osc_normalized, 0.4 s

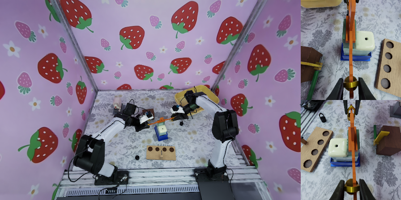R 335 -103 150, -18 74 -65, 97 24 0, 23. L 288 84 140, 15 -70 -70, -97 -24 3, 23. Camera -128 76 911, 64 -2 -77, -3 -100 0

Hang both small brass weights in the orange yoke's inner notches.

[-0.004, -0.006, -0.003, -0.001, 0.006, 0.001, 0.73, 0.001, -0.001, -0.003, -0.001, 0.000, -0.003, 0.75]
